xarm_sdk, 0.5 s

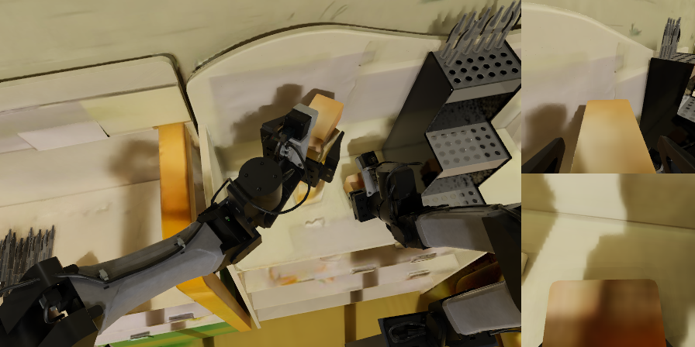R 322 -251 9, 66 11 -75, 17 -99 1, 55. L 333 -115 293, 76 -65 0, -65 -76 -1, 89. Camera -7 1 777, 48 -2 -88, -14 -99 -5
right.set_servo_cartesian([321.6, -251.0, 8.6, 179.5, -41.8, 9.9])
right.set_gripper_position(507)
left.set_servo_cartesian([333.2, -115.2, 292.7, -67.3, -89.6, -153.0])
left.set_gripper_position(818)

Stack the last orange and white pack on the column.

right.set_servo_cartesian([330.9, -248.4, 16.6, 179.7, -43.9, 8.8])
right.set_gripper_position(296)
left.set_servo_cartesian([333.2, -115.0, 285.0, -144.5, -88.7, -75.9])
left.set_gripper_position(828)
